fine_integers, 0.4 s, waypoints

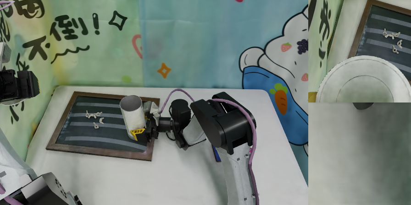R 338 104 68, 7 99 -12, 100 -7 -2, 75. L 215 366 353, 57 14 -81, 27 -96 2, 78. Camera -118 -2 726, 65 5 -76, 7 -100 -1
33765,10444,6835,-13606,-12368,-11841,7488,21533,36608,35314,-28978,-4125,-9458,7755

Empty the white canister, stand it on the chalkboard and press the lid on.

31681,10581,6966,-11891,-12797,-11528,3349,21515,36598,35294,-28986,-4110,-9445,6676
